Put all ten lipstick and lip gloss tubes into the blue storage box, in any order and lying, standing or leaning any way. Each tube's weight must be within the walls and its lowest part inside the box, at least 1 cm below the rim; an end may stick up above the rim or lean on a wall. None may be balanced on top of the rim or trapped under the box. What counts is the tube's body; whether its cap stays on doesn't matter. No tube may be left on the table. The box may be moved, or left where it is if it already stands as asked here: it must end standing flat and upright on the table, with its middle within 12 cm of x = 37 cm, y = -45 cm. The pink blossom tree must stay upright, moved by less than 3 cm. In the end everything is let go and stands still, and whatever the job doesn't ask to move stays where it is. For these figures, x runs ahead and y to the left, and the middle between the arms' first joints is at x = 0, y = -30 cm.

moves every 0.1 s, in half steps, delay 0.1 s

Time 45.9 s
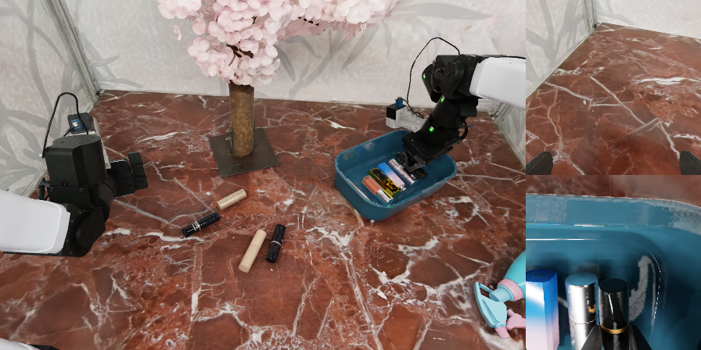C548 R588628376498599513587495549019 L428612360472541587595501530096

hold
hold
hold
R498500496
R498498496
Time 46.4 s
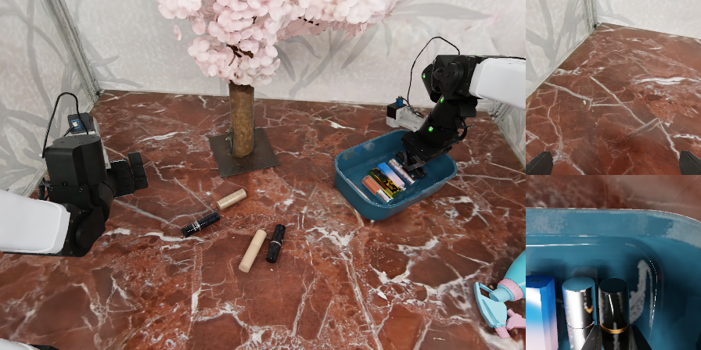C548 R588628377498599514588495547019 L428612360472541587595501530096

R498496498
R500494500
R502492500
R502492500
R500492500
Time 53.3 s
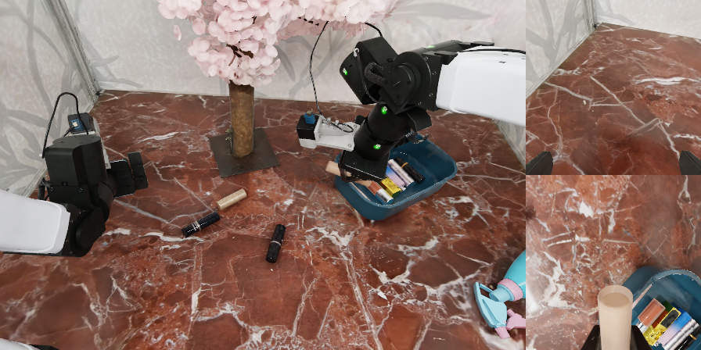C548 R544607351490596526543481588019 L428612360472541587595501530096

R582572580479614522490
R550574549487582515490
R525568518493554509490
R505540508498530506490
R494526506502516504490
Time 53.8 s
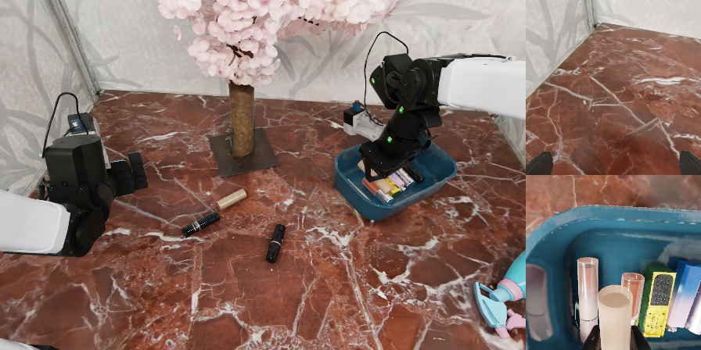C548 R560620360495599516585496552019 L428612360472541587595501530096

R495516510504510504490
R495512510504506502490
R495512508
R497512508
R496512506
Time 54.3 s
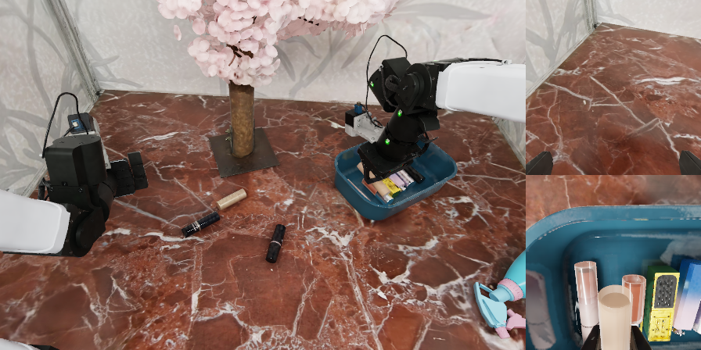C548 R560621360495599516588497548019 L428612360472541587595501530096

R498510502
R498506502
hold
hold
hold
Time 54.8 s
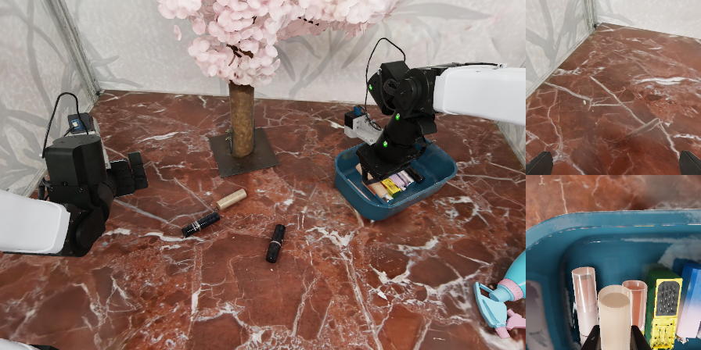C548 R560623361495598517588497547019 L428612360472541587595501530096

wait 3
R501452484500504500514
R500404468496508500514
R468380440502526506515
R436362420513542511500
R402392389503558512500
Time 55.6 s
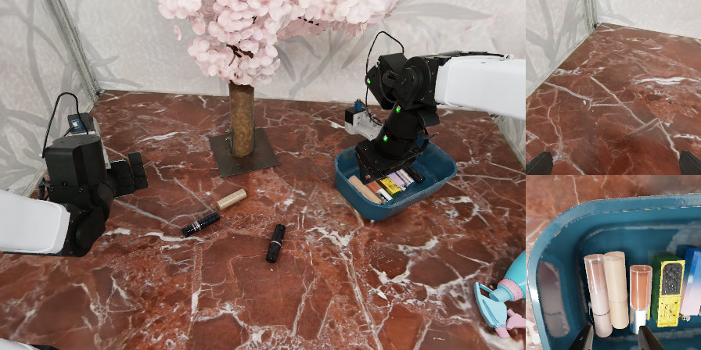C548 R557615357495599516591498542034 L428612360472541587595501530096

R386436368487570511500
R382500368464582497505
R385534374451590484505
R366546419461590489500
R354552452476590496500
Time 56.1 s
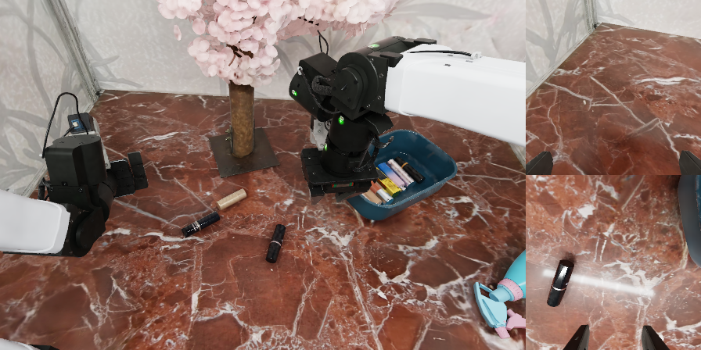C548 R527608334497600506600502509038 L428612360472541587595501530096

R404556473488574497500
R453560485494556496500
R497540492496536494500
R510520503498524496500
R508506505500514498500
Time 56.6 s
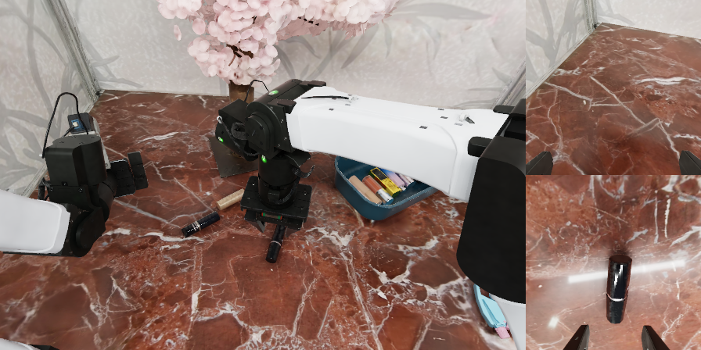C548 R510620328501600498597499476038 L428612360472541587595501530096

R510500505500508498500
R510500503
R512500503
R510500501
R510500501
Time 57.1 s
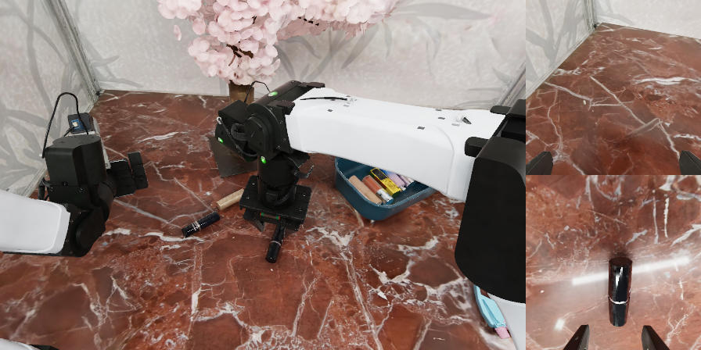C548 R510621328501600499596499472038 L428612360472541587595501530096

R508500499
R508500497
R506500498
R506500498
R504500500
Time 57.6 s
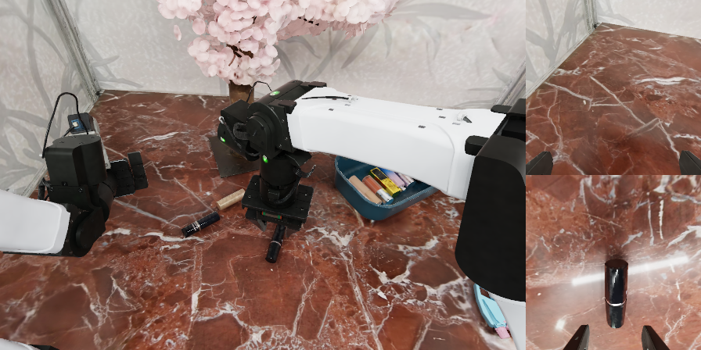C548 R510621328501600498596498471038 L428612360472541587595501530096

hold
hold
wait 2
R489524515507500508500
R478550528511500513500
R483560521509500511500
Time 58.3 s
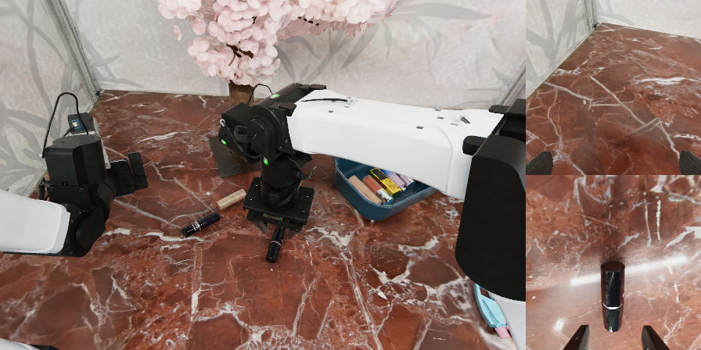C548 R511623328502600498596497471038 L428612360472541587595501530096

R485554517509500511500
R487540509507500508500
R490528505504498506500
R490512505502498506462
R494508502500498502462
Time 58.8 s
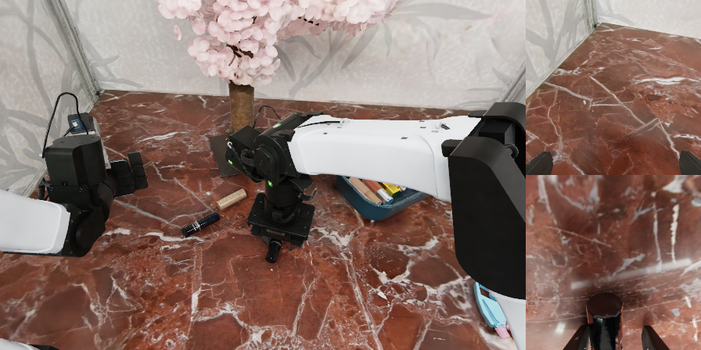C548 R512633328501600499595499470030 L428612360472541587595501530096

R502456498500496502480
R508406497502494504480
R537368513506484506480
R559334534515472513490
R591346566530460520490
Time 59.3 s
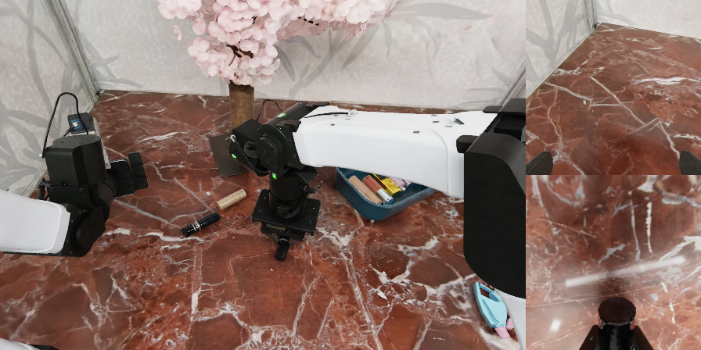C548 R516626328502600497596497473021 L428612360472541587595501530096

R610378586542450523490
R636430582535440510490
R644464578528434500490
R636494584511430491490
R631512587497428488490
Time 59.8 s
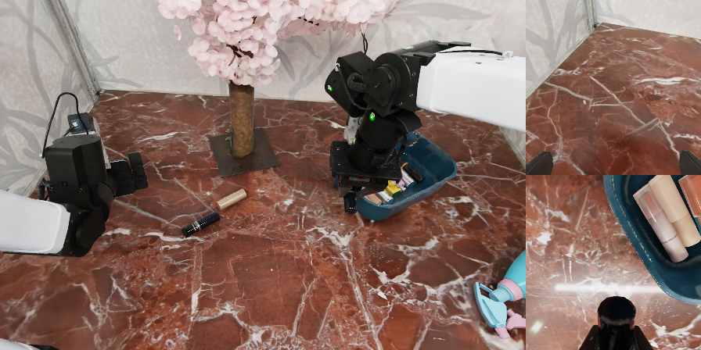C548 R545610341496599510600505495021 L428612360472541587595501530096

R619514600493426490490
R612522606489424493490
R593534620504428496490
R576542635518432499490
R538552583512446501490
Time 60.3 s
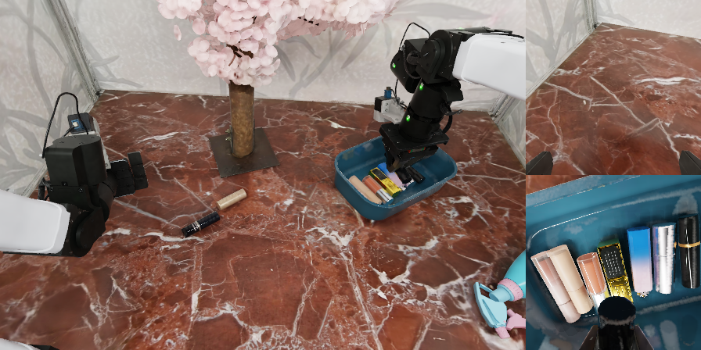C548 R573616363500600505596499529021 L428612360472541587595501530096

R513558537504460502490
R493536511502474502490
R482518507504482504490
R481504515506488506490
R481500517506492506490
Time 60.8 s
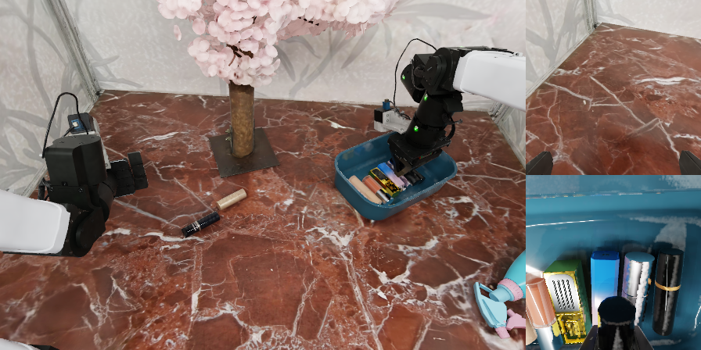C548 R579624368500600504590498544021 L428612360472541587595501530096

R481498515506492506490
R481498513506494506490
R483498513504494506490
R485498509504496506490
R488500507
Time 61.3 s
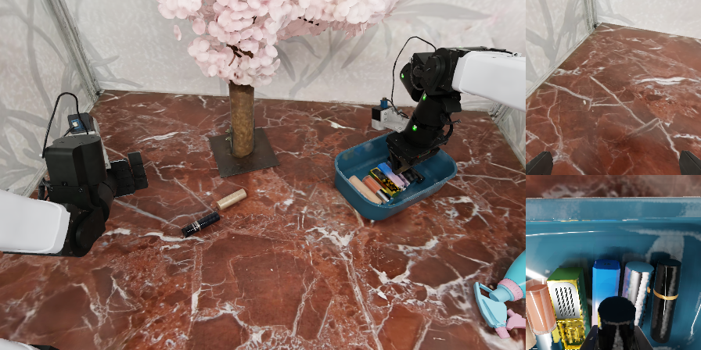C548 R578624370499600507588498547021 L428612360472541587595501530096

R492498505
R496498502
hold
hold
hold
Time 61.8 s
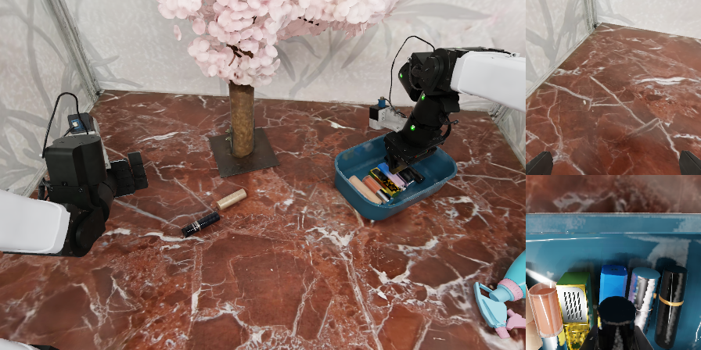C548 R577624370497600507588499548021 L428612360472541587595501530096

hold
R495452490502500500515
R491406483504500502515
R458384469514500505520
R426374453523498510508
R389390434531498514512
R367418431535500520508
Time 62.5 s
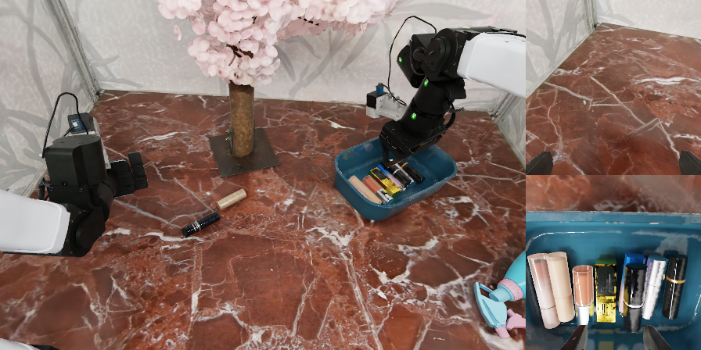C548 R569612365495599512586498550043 L428612360472541587595501530096

R360460426527504518512
R364484426517506517508
R365510436509510511512
R365528442502510506508
R357516458509512509512
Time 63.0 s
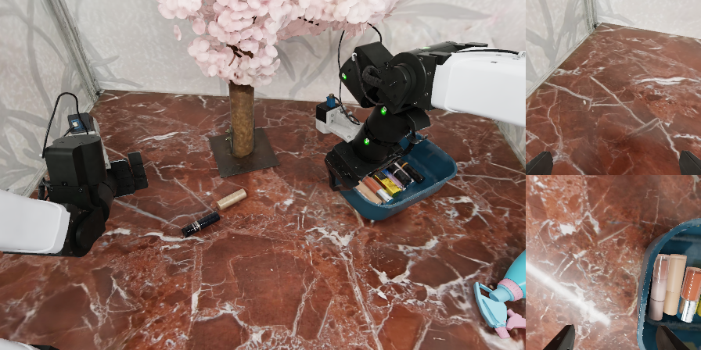C548 R539609346486597519582500557062 L428612360472541587595501530096

R352510473515514511508
R351510485517514511512
R349504495519514511508
R352504503517514511512
R358508504515514507509
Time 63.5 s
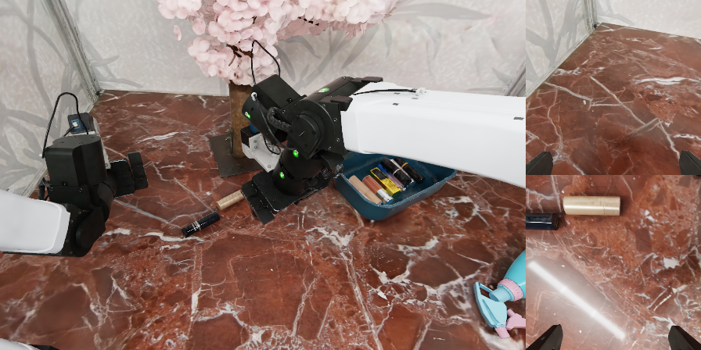C548 R506613336480595523580502559080 L428612360472541587595501530096

R357508518515514509512
R356508526517512511508
R403528521513512507506
R451548514506510502500
R495540510502510496500
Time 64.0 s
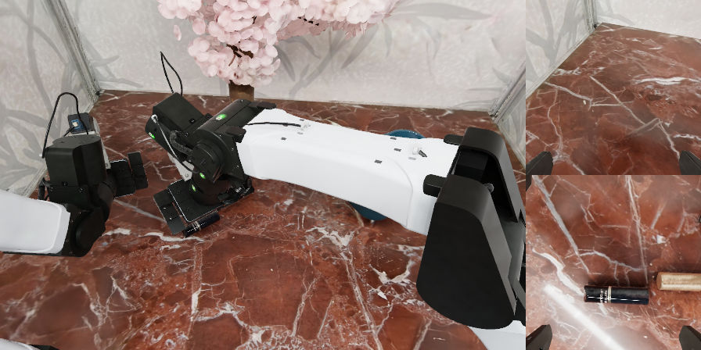C548 R475617336473592529580505560094 L428612360472541587595501530096

R503522518504510498500
R506504522506510500500
R504494524508510501500
R504494522508510501500
R504494522508508501500
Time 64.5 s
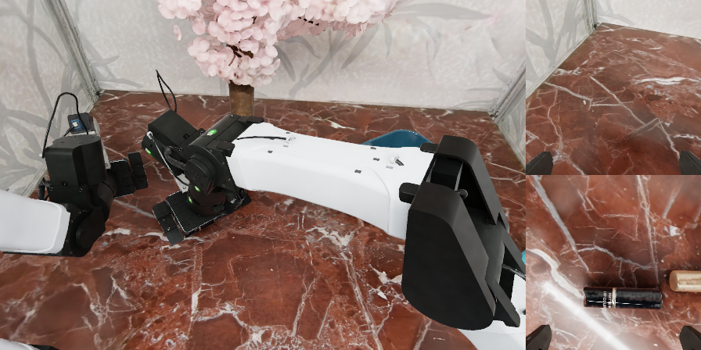C548 R475621336475593528581504559095 L428612360472541587595501530096

R503494518506506502500
R503496512504504502500
R500498506
hold
hold
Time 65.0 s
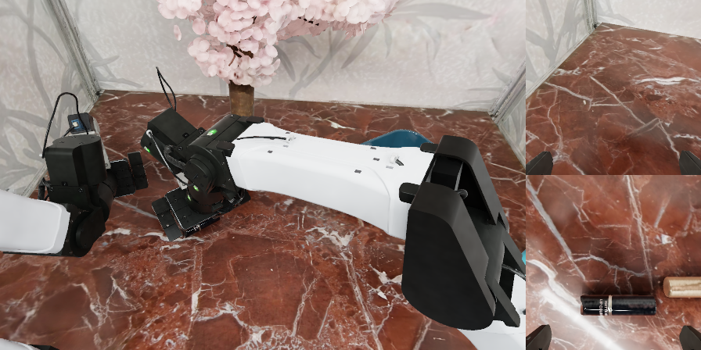C548 R475621337475592531582503557095 L428612360472541587595501530096

hold
hold
hold
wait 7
R489514509505500508500
R477532520507500516500
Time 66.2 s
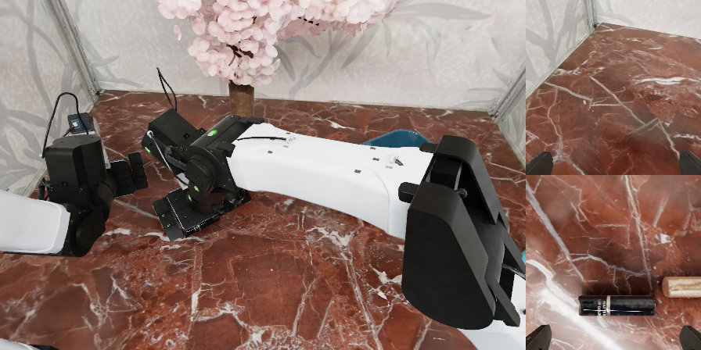C548 R475621338475592532582503557095 L428612360472541587595501530096

R485546515507500512500
R491542511505500508500
R490528505502500506500
R492520501
R496516498500498502460
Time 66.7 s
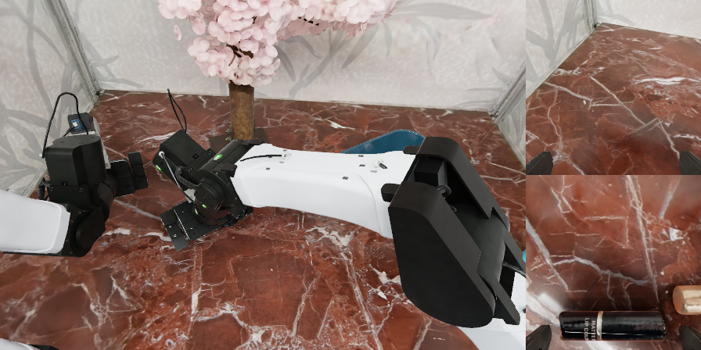C548 R475630339474591533583504556095 L428612360472541587595501530096

R502516494498498498460
R508458493498500500460
R511406491498504502460
R537364489494512500460
R556324494492522505460
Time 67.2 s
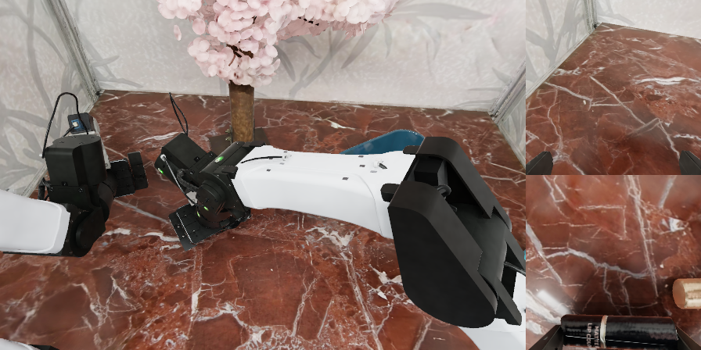C548 R477630337476592531583503555075 L428612360472541587595501530096

R585322510493536513490
R612346518491548515490
R636400526487558515490
R648446529483562513490
R649482535485562517490
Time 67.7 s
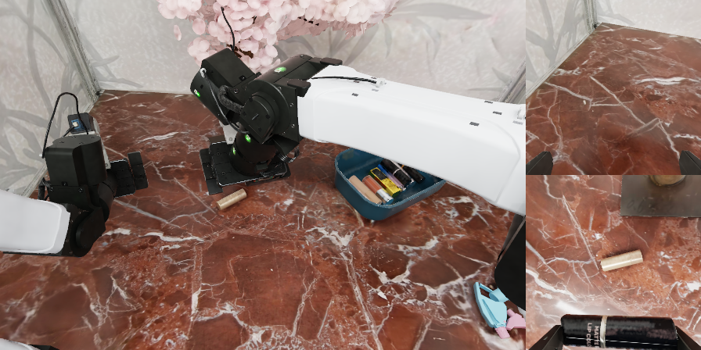C548 R496602343478591535594511531075 L428612360472541587595501530096

R641492542491562521490
R636490550504562528490
R631480561514562531490
R638486550508562524490
R645494540495562512490
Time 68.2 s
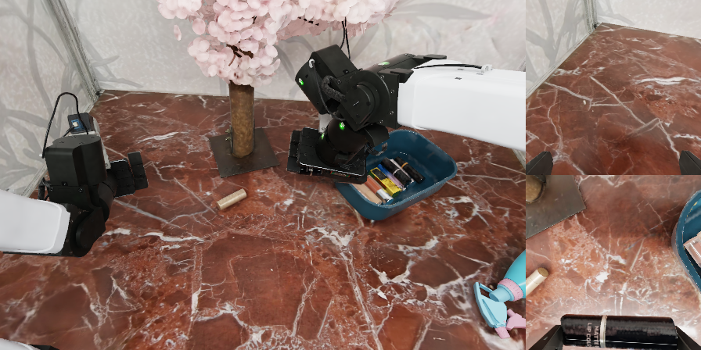C548 R531606351487592536597518487075 L428612360472541587595501530096

R645512538478562504490
R647532534462562495490
R639530558472564500490
R632528579488564505490
R633530569496564504490
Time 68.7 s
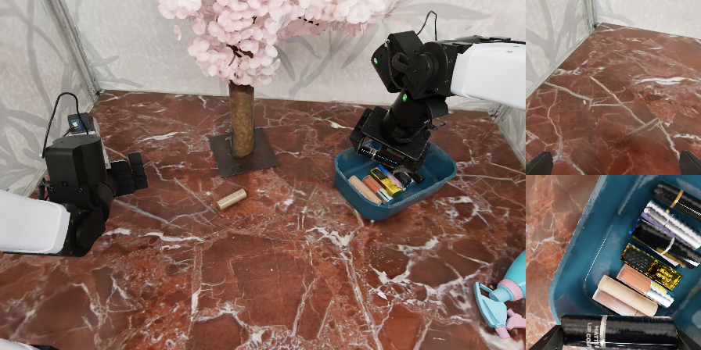C548 R563610363500596529582517445075 L428612360472541587595501530096

R633528569498562504490
R618540578506558504490
R604556585510554503490
R561570546502536500490
R527574512496522500490
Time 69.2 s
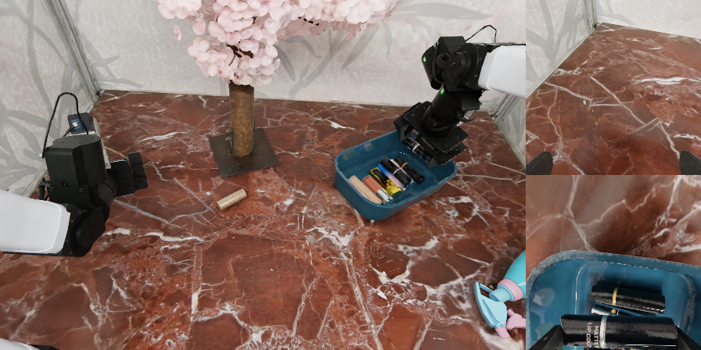C548 R589619377508596528553519417075 L428612360472541587595501530096

R506546498496510498490
R496524496
R496510502
R496510502
R496510500
